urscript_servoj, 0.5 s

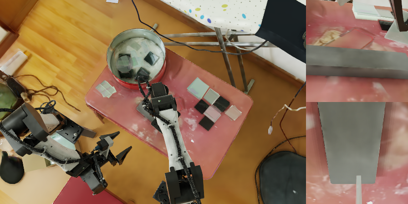R joints 45 109 87 -77 8 -36, 244 -101 97, 0 -20 -98, 99 -15 3, 3. L joints -106 97 37 -12 -80 -85, 90 17 98, 93 -32 -17, -28 -93 22, 78. Camera 112 -111 1038, 18 12 -98, 54 -84 0
servoj([0.7867, 1.9023, 1.5259, -1.3445, 0.1472, -0.6265]) # right
rq_move(248) # right
servoj([-1.8414, 1.6931, 0.6404, -0.2069, -1.3899, -1.4865]) # left
rq_move(44) # left

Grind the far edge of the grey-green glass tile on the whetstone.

servoj([0.7189, 1.7149, 1.3222, -0.9947, -0.1647, -0.7043]) # right
rq_move(255) # right
